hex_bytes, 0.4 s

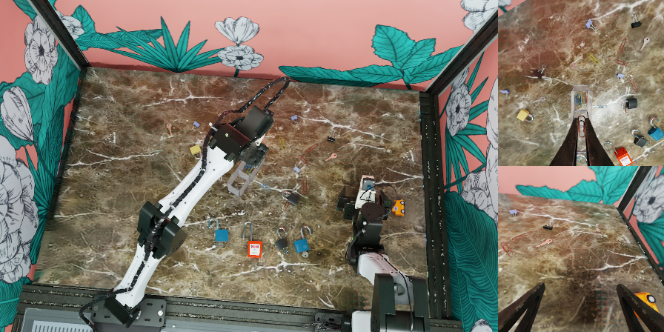R 332 1165 289, 19 52 83, 98 -11 -16, 97. L 13 1091 386, 20 95 25, 84 -3 -54, 9. Camera 1226, 0 95 30, 100 0 0

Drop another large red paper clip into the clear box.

800800800800800800ABE8007FB7FD813818806B14
